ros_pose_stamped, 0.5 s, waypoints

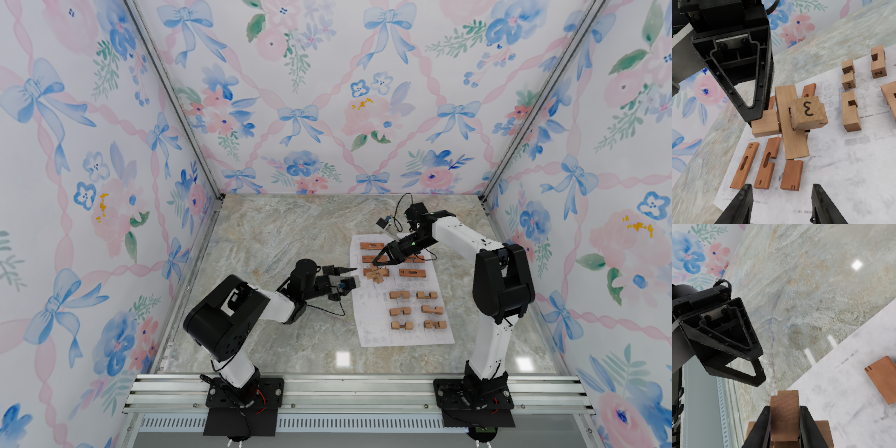R 335 -62 132, -19 82 -54, 60 -34 -73, 18. L 294 7 112, 40 -89 -23, -80 -21 -56, 38. Camera -123 67 879, 63 0 -78, 0 -100 1
right_pose: {position: {x: 0.3347, y: -0.0619, z: 0.1317}, orientation: {x: -0.816, y: -0.322, z: -0.074, w: 0.475}}
right_gripper: {position: 0.0179}
left_pose: {position: {x: 0.2940, y: 0.0072, z: 0.1124}, orientation: {x: 0.499, y: -0.606, z: 0.598, w: 0.164}}
left_gripper: {position: 0.0378}

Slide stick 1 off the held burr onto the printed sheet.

right_pose: {position: {x: 0.3365, y: -0.0609, z: 0.1340}, orientation: {x: -0.815, y: -0.324, z: -0.078, w: 0.474}}
right_gripper: {position: 0.0047}
left_pose: {position: {x: 0.2897, y: 0.0054, z: 0.1170}, orientation: {x: 0.485, y: -0.611, z: 0.602, w: 0.169}}
left_gripper: {position: 0.0384}
